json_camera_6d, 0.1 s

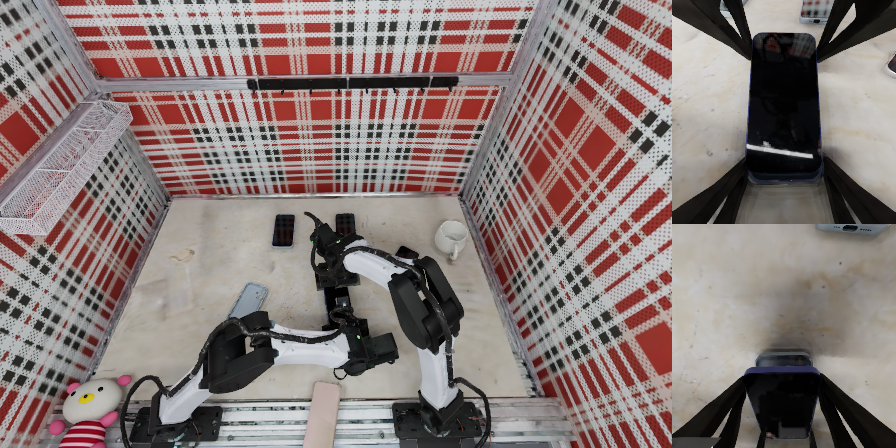R -3 174 939, -8 45 89, 98 -10 14, 71. L 19 283 890, -13 -15 98, 99 -13 11, 74. Camera 881, 0 -64 -77
{"right": {"position": [-0.003, 0.174, 0.939], "rotation": [-0.158, -0.884, 0.439, 0.984, -0.105, 0.142], "gripper": 0.071}, "left": {"position": [0.019, 0.283, 0.890], "rotation": [-0.113, -0.979, -0.168, 0.985, -0.132, 0.110], "gripper": 0.074}}

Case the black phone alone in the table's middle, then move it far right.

{"right": {"position": [-0.003, 0.187, 0.939], "rotation": [-0.165, -0.875, 0.455, 0.984, -0.111, 0.142], "gripper": 0.060}, "left": {"position": [0.019, 0.282, 0.890], "rotation": [-0.120, -0.978, -0.168, 0.985, -0.139, 0.106], "gripper": 0.070}}
